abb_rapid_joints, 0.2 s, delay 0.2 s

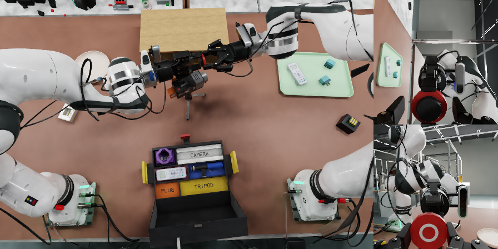R joints -3 24 27 -116 87 101 -138, 446 -53 328, -30 95 1, 95 30 0, 52. L joints -29 12 -15 -128 -143 127 68, 449 -38 328, 31 -95 -1, 1 -1 100, 70. Camera -57 17 1048, 33 0 -94, -2 -100 0
T_ROB_R: MoveAbsJ [-2.9,23.8,27.0,-116.1,86.9,100.8,-138.0], vmax, fine, tool0;
T_ROB_R: g_MoveTo 52.1;
T_ROB_L: MoveAbsJ [-29.4,11.9,-15.1,-127.7,-142.8,126.8,68.3], vmax, fine, tool0;
T_ROB_L: g_MoveTo 70.3;

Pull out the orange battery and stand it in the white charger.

T_ROB_R: MoveAbsJ [-2.7,24.1,27.2,-115.8,87.0,101.1,-137.7], vmax, fine, tool0;
T_ROB_R: g_MoveTo 11.3;
T_ROB_L: MoveAbsJ [-29.3,11.6,-15.2,-128.3,-142.6,126.5,68.2], vmax, fine, tool0;
T_ROB_L: g_MoveTo 70.0;
